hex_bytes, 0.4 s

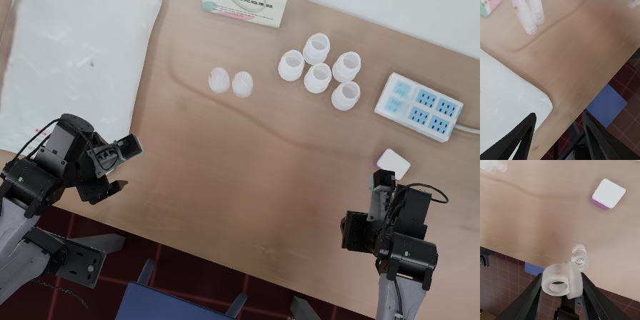R 220 1229 -17, -19 96 19, 97 22 -13, 52. L -237 1234 94, 43 89 13, 41 -6 -91, 69. Camera 1412, 0 100 9, 100 0 0

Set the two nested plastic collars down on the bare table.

7FC8FA8B66227BC7C9A457346FF8168B97EA6C93D5
